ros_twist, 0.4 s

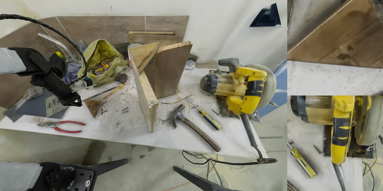R 279 -356 314, 46 1 -89, 0 -100 -1, 93. L 283 376 69, -4 -1 -100, -58 -82 4, 14. Camera 112 12 457, 53 11 -84, 11 -99 -6

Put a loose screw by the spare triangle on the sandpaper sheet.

right_twist: {linear: {x: 0.000, y: 0.000, z: 0.000}, angular: {x: 0.00, y: 0.00, z: 0.00}}
right_gripper: {position: 0.093}
left_twist: {linear: {x: 0.077, y: -0.154, z: -0.014}, angular: {x: 0.00, y: 0.01, z: -0.02}}
left_gripper: {position: 0.015}
